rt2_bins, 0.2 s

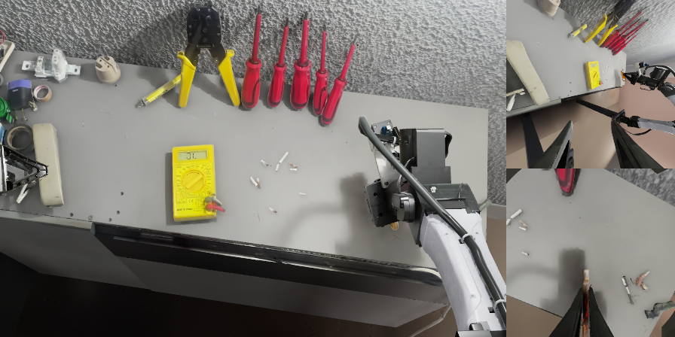R 403 -206 57, 33 15 -93, 47 -88 2, 7. L 292 304 194, 37 -65 -67, 6 -70 71, 50. Camera 76 -56 1023, 32 6 -94, 19 -98 0

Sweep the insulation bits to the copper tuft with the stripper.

0 126 138 131 128 128 115 255 128 128 128 128 128 128 115
